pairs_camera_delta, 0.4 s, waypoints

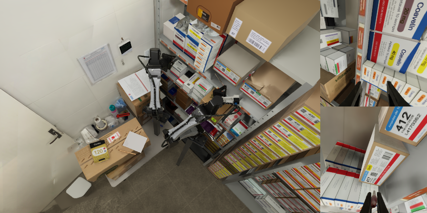R 383 -112 1126, 54 -73 41, 28 61 74, 10. L 85 -297 1210, 69 -37 62, 18 -74 -64, 39. Camera 1407, 0 -44 -90

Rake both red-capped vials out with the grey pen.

R: position x=+24 y=-13 z=-47 rotation rx=-9.7 ry=+8.1 rz=-3.0 grip=-10 | L: position x=+0 y=+0 z=+0 rotation rx=-0.4 ry=+0.0 rz=+0.1 grip=+1
